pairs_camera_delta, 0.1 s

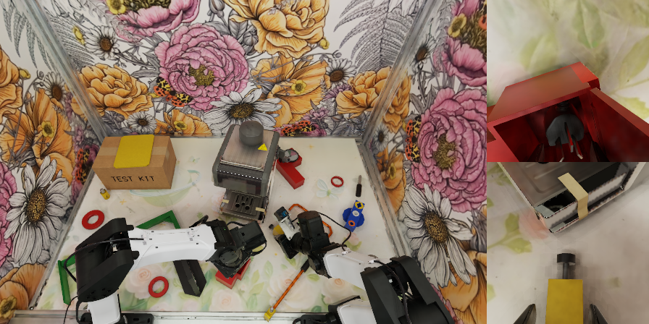R 127 240 899, -43 2 90, 78 -49 38, 41. L -21 305 829, 12 50 86, 70 -65 28, 37. Camera 883, -1 -64 -77

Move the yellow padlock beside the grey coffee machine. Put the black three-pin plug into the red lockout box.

R: position x=+6 y=+1 z=-12 rotation rx=+0.0 ry=+0.0 rz=-0.1 grip=+1 | L: position x=-1 y=-10 z=-13 rotation rx=+0.0 ry=+0.0 rz=+0.1 grip=+3
